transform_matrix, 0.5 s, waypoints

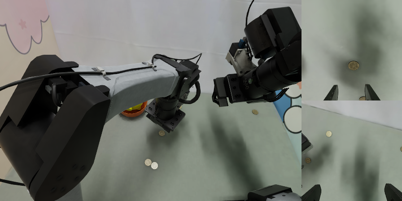R 264 -185 195, 36 3 -93, 8 -100 0, 88. L 253 -8 62, 3 0 -100, -66 -75 -2, 39. Camera 3 49 561, 57 -4 -82, -4 -100 1
right matrix: 0.929 0.084 0.361 0.264 0.079 -0.996 0.031 -0.185 0.362 0.000 -0.932 0.195; gripper: 0.088
left matrix: 0.749 -0.663 0.028 0.253 -0.663 -0.749 -0.001 -0.008 0.021 -0.018 -1.000 0.062; gripper: 0.039

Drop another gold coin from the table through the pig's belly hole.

right matrix: 0.930 0.082 0.358 0.264 0.075 -0.997 0.034 -0.184 0.360 -0.004 -0.933 0.195
left matrix: 0.728 -0.686 -0.007 0.250 -0.686 -0.728 0.013 -0.007 -0.015 -0.005 -1.000 0.040; gripper: 0.040
